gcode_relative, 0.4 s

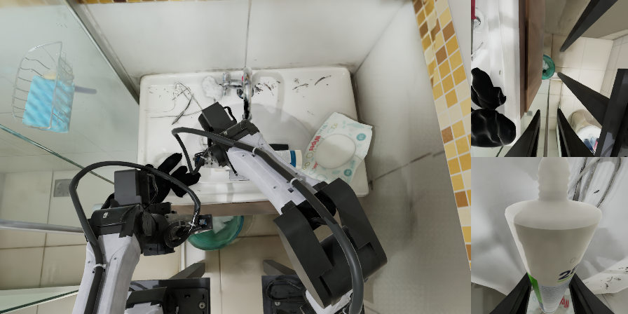R 323 -37 21, 15 -21 -97, 99 1 15, 48. L 165 140 44, 2 -26 -97, -100 -9 1, 22. Camera 136 12 769, 26 -2 -97, -4 -100 1

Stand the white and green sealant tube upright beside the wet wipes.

T1 G91 G1 X-20.0 Y11.8 Z43.6 A8.3 B-5.1 C-5.7 S37.4
T2 G91 G1 X0.0 Y0.0 Z0.0 A0.0 B0.0 C0.0 S22.3
